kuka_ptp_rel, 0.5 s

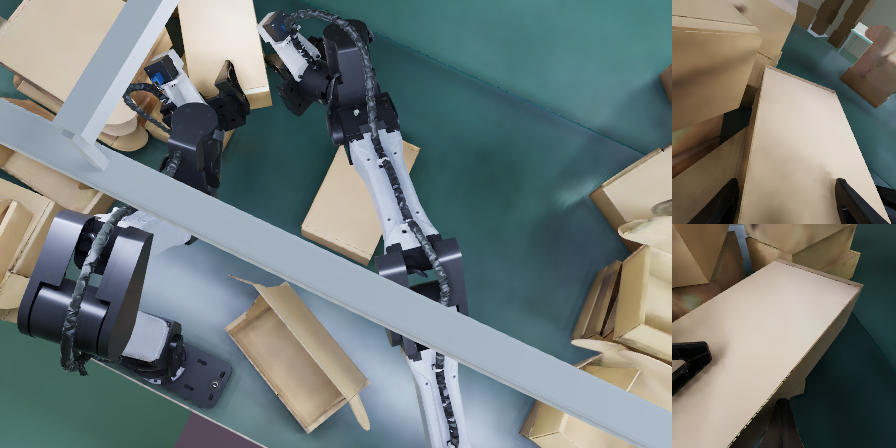R joints 40 150 129 -12 -34 -17, 458 276 96, 17 87 -46, 98 -21 -5, 0. L joints 10 90 26 44 -17 -32, 391 345 109, 84 43 -32, 54 -73 42, 69. Camera 60 -22 1063, 22 10 -97, 43 -90 0

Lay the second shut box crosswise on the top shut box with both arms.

R: PTP_REL {A1 -0.11, A2 -0.10, A3 3.97, A4 -4.28, A5 -0.24, A6 -0.25}
R: GRIP(0.2)
L: PTP_REL {A1 -0.26, A2 -3.95, A3 2.01, A4 -5.80, A5 -0.35, A6 -0.01}
L: GRIP(67.9)
